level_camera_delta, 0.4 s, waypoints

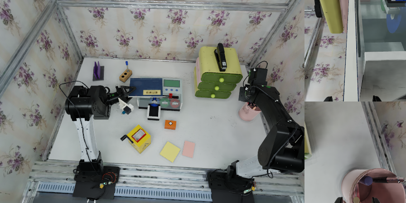R 488 728 507, 42 78 47, 90 -29 -32, 28. L -95 786 576, 91 1 41, -1 100 0, 40. Camera 885, 0 84 54, 100 -1 0

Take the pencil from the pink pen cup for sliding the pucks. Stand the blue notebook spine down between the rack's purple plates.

R507521502497501499501 L500499501500500500501
